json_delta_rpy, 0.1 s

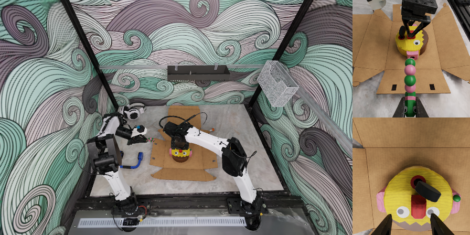R 306 48 96, 24 4 -97, -4 -100 -5, 47. L 316 249 161, -3 -79 -61, -100 6 -3, 12. Camera -128 62 890, 65 0 -76, -1 -100 -1

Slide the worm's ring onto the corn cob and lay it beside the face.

{"right": {"position": {"x": -1.1, "y": -11.6, "z": 5.1}, "rotation": {"roll": 0.8, "pitch": -1.5, "yaw": 1.1}, "grip": 0.54}, "left": {"grip": 0.00}}
